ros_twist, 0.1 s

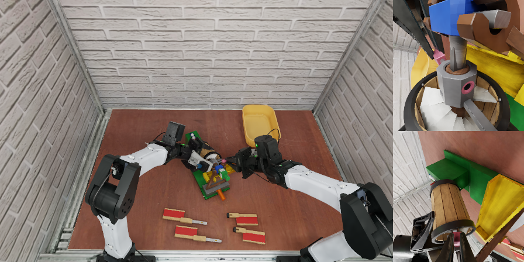R 339 -56 150, 46 69 -56, -63 -19 -75, 10. L 369 25 129, 17 -82 -55, -56 37 -74, 71. Camera -131 70 901, 63 0 -77, 0 -100 0

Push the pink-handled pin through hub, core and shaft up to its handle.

right_twist: {linear: {x: -0.006, y: 0.022, z: 0.002}, angular: {x: 0.00, y: 0.00, z: 0.00}}
right_gripper: {position: 0.000}
left_twist: {linear: {x: 0.000, y: 0.000, z: 0.000}, angular: {x: 0.00, y: 0.00, z: 0.00}}
left_gripper: {position: 0.029}
